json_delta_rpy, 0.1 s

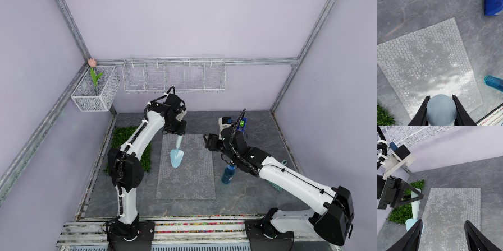R 328 -52 271, 79 40 -47, 20 -88 -43, 60. L 403 82 211, 24 -34 -91, -40 -89 22, 28. Camera -120 53 894, 64 -1 -77, -2 -100 0

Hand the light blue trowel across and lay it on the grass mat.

{"right": {"position": {"x": 0.4, "y": -14.3, "z": -2.9}, "rotation": {"roll": -0.7, "pitch": 0.9, "yaw": -1.8}}, "left": {"position": {"x": -1.6, "y": 10.2, "z": -4.7}, "rotation": {"roll": 1.5, "pitch": 0.5, "yaw": -2.6}, "grip": 0.00}}
